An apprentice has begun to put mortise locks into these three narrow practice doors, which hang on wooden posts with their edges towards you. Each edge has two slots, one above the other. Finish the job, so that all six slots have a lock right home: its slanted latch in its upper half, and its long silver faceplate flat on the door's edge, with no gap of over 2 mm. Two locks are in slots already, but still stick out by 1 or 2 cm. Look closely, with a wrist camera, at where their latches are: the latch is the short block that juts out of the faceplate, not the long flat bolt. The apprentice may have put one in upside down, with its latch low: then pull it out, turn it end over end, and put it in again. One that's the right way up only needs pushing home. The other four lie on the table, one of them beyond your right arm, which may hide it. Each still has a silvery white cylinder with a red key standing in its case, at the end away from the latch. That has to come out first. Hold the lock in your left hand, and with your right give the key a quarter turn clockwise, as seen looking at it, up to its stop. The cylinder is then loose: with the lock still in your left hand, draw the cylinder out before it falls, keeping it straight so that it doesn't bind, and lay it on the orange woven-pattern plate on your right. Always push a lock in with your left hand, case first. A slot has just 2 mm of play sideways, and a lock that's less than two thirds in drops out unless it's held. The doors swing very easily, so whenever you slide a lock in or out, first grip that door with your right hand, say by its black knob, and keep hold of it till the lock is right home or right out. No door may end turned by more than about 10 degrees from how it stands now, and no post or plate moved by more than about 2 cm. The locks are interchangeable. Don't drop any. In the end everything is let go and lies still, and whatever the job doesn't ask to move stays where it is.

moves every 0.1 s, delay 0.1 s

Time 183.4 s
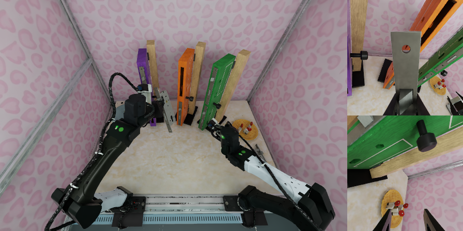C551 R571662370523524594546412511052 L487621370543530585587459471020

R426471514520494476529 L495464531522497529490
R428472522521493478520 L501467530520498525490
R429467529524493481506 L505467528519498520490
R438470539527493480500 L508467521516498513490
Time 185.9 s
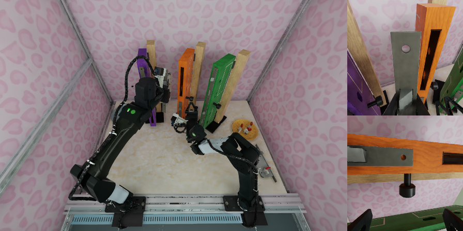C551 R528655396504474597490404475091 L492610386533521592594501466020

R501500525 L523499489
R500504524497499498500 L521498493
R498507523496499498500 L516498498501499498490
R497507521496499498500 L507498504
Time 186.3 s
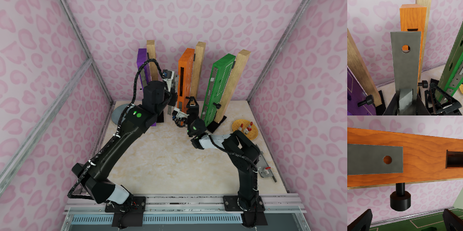C551 R529651403504473596491404473091 L501610381535521591593502464020

R498505520497500499500 L503497505501498498490
R499504516 L501496505501498498490
R500505512498500500500 L502494503501499497490
R500507507 L502494503501499497490
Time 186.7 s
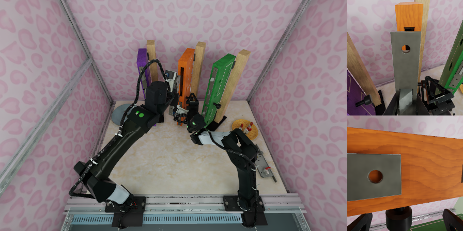C551 R529649409505472596491404473091 L502610382534521592594503465020

R499509505 L501495503
R498509504 L501496503
R498509503 L501497503
R498509503497500499460 L501497503
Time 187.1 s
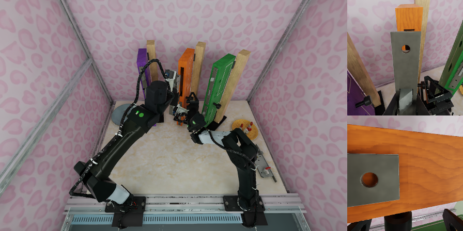C551 R529649409504472596491404473091 L502610382534520592594502465020

R498509503497500499460 L501497502
R499508503498500499460 L500498501
R499506502498500500460
R500503501499500500460
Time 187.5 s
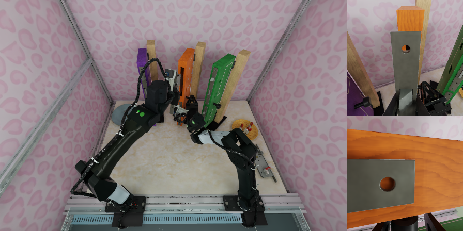C551 R529651410504474597490404475036 L502609383533520592594501466020

R500499500500500501471
R500499500500500501471
R500499500500500501471
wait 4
L501500500
L502500501
L502500501
L503500501
L503500502
L502500502
L502499502
L502499501
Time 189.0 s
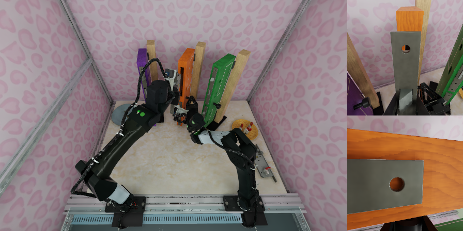C551 R529652410504474597490404475030 L502609383533519592594501466020

hold
hold
hold
hold
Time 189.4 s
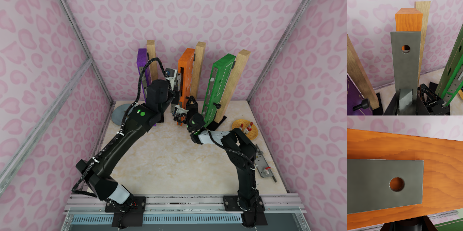C551 R529652410504474597490404475030 L503608383534519592594501466020

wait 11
L501501503
L503501505
L504501506
L504501506
L504501507
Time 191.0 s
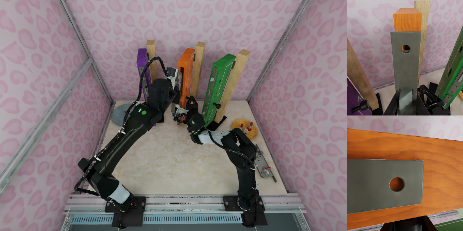C551 R529652410504474597490404475030 L504609384533519592594501466020

L504499506
L504499506
L504499506
L503500504
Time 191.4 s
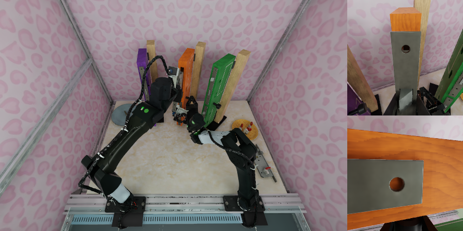C551 R529652410504474597490404475030 L505609386533519592594501466020

L503499505
L503499505
L503495505
L502494504
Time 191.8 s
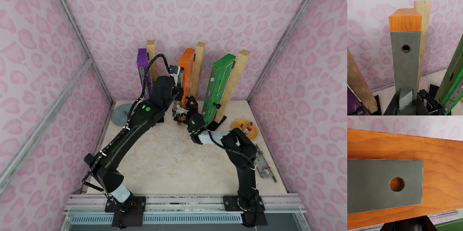C551 R529652410504474597490404475030 L506608388533519593594501467020

L501492503
L500494502
L500495502
L500496503
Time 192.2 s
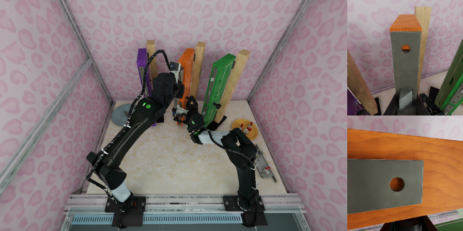C551 R529652410504474597490404475030 L507605389532519593594501467020

L500493504
L500492504
L501489503
L501487503502502499490
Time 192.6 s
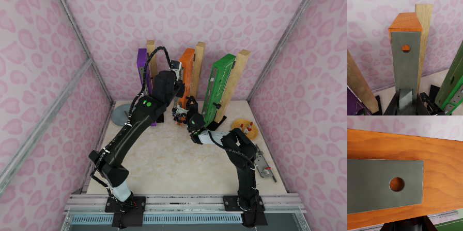C551 R529652410504474597490404475030 L507605390531522592595501468020

L501484504503502499490
L501483503504503498490
L502482504505503498490
L503479504506503497490
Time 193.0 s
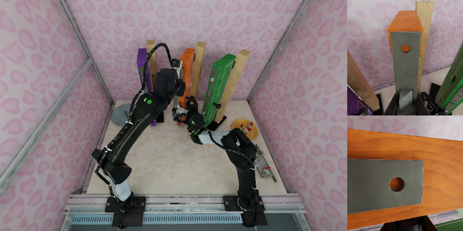C551 R529652410504474597490404475030 L507605391530524592595502468020

L503478505506503497490
L503478507508503496490
L503477507510504495490
L502477506510504495490
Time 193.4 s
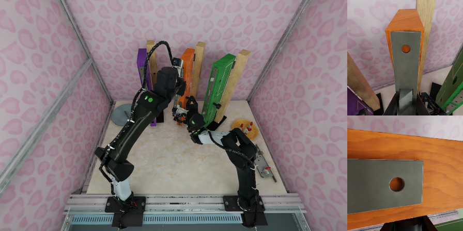C551 R529652410504474597490404475030 L508606392530526592595503468020

L503479507511503495490
L503481508513503494490
L504484510514503493490
L503484509515503493490
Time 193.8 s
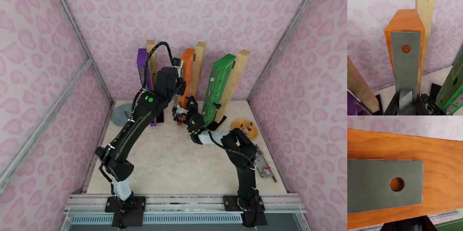C551 R529652410504474597490404475030 L508606394531524592595502468020

L501484504513503494490
L499485499512503495490
L498485497512503496490
L498486496511503496490
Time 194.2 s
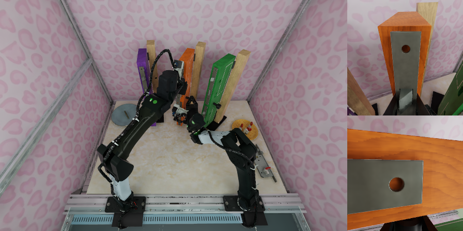C551 R529652410504474597490404475030 L510608398531516594595501468020

L497487496510503497490
L498489496510503497490
L498491496510504497490
L498493496509504497490
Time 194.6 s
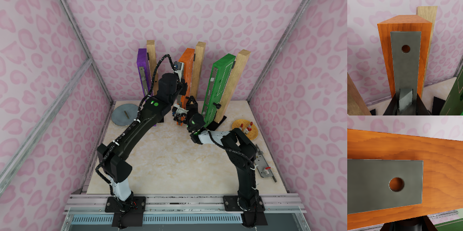C551 R529652410504475597490404475030 L510609400532510594595501468020

L498494497509504497490
L498495497508503498490
L498496497508503498490
L499497498508503498490
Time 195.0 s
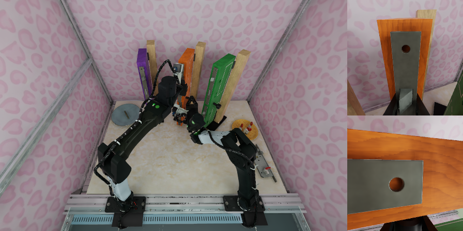C551 R529652410504475597490404475030 L511610401532504595595501468020

L499499499509503497490
L499500500509503497490
L499500500507503498490
L499500500505503499490
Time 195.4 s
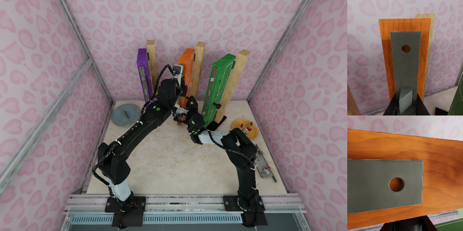C551 R529652410504475597490404475030 L511610401532498595595501468020

L500500500504503499490
L500500500504503499490
L499503500503503500490
L499507500503503500490
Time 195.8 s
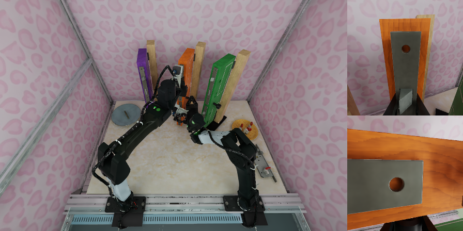C551 R529652410504475597490404475030 L511610401532498595595501468020

L499511500502503500490
L499515500502503501490
L499520500500503502490
L499525499498503503490
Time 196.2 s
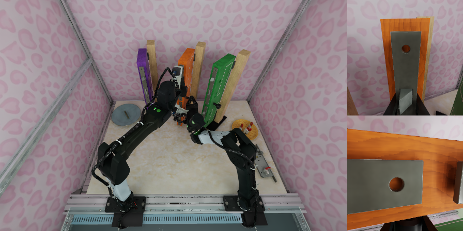C551 R529652410504475597490404475030 L511610401532495595595500468020

L499534499496503504490
L499543499494503505490
L500542500493503505517
L501542502492503506517
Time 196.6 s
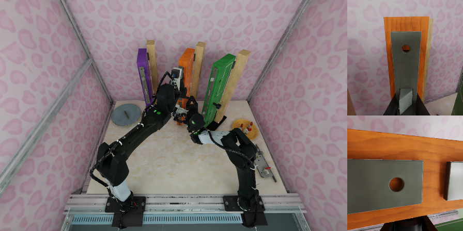C551 R529652410504475597490404475030 L510611400532490594595500468020

L501542503491503507515
L501546504489503508500
L502550504487503510500
L501551505486502510500
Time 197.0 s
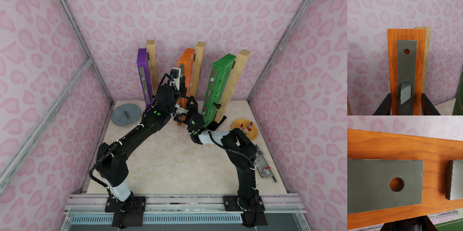C551 R529652410504475597490404475030 L510609399533485593594499467035

L499549500484502510500
L497542494482502510500
L495531488482502509500
L493522484482502507500
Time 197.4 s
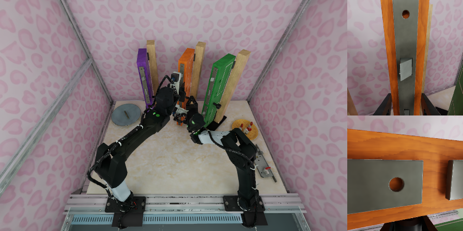C551 R529652410504475597490404475030 L510617399535496594594501465035

L495520488486501506471
L498519494489500505471
L500518499491500504486
L501517500493500504500
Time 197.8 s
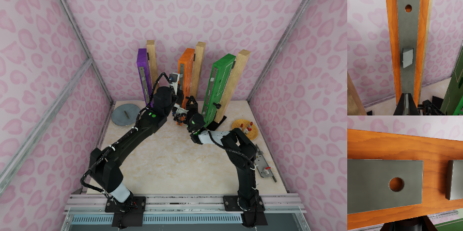C551 R529652410504475597490404475030 L508618395536504593593500464004

L501514500494500504500
L501512500495500503500
L501510500496500503500
L501506500497500502500
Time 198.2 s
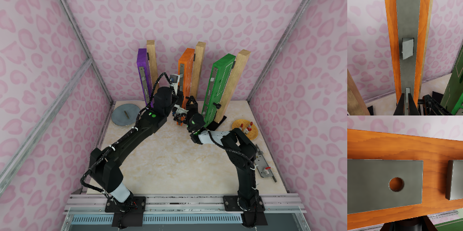C551 R529652410504475597490404475030 L508621395536509593593501464004

L501503501
L501500501
L501501501
L502502501
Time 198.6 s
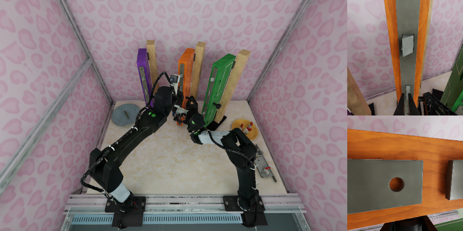C551 R529652410504475597490404475030 L507621395536511593593501464004

L501503502
L501502502
L501502502
L501502502
L501502502
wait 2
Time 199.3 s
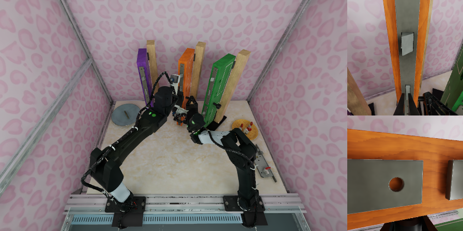C551 R529652410504475597490404475030 L508622395536511593593501464004

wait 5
L500500502
L502500505501500499500
L502499505
L504499507
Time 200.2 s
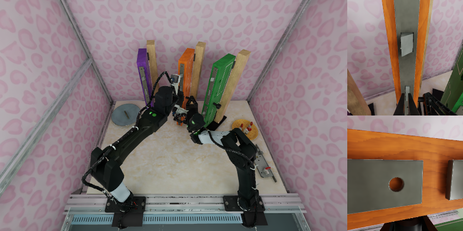C551 R529652410504475597490404475030 L508622396536511593593501464004

L504497507
L503495506503500498500
L503496506503501498500
L503497507503501498500
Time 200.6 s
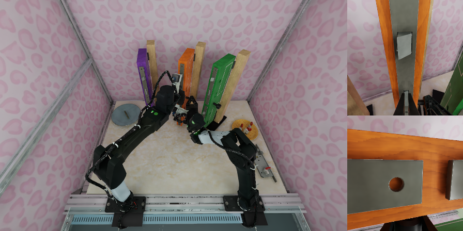C551 R529652410504475597490404475030 L509622397536511593593501464004

L503497507
L502497508
L502496508
L501495507
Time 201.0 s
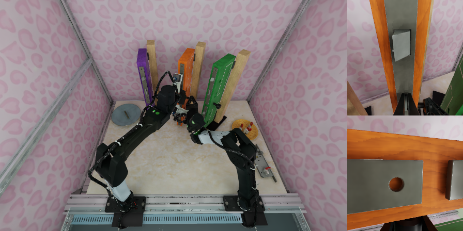C551 R529652410504475597490404475030 L511623399536511593593501464004

L501497507
L500499508502500499500
L500500509
L501501511
L500500500500500500500
hold
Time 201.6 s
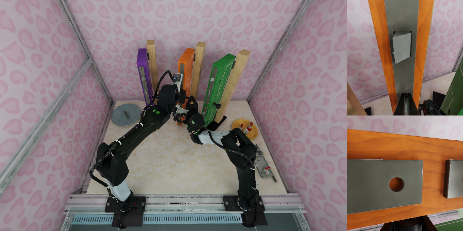C551 R529652410504475597490404475030 L511623400536511593593501464004

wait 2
R500497498501501500490
R499495496
R500495496501501500540
R500496496501501499540
R502495497501501499540
R502496497501501499525
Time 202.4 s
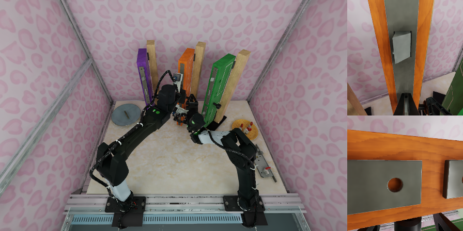C551 R529652410504475597491404475069 L511623400536511593593501464004

R502496497501501499519
R501496496501501499508
R501496497
R502496497
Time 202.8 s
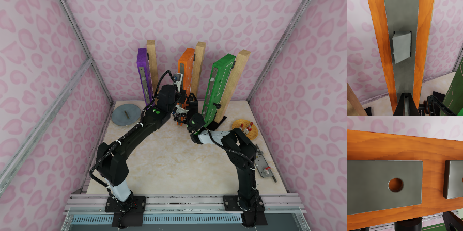C551 R529652410504475597490404475091 L511623400536511593593501464004

R502496497
R505493490503502501500 L496499495501499500500
R508491483504503503500 L491497488501498499500
R506497470504503503500 L487503473499500501500
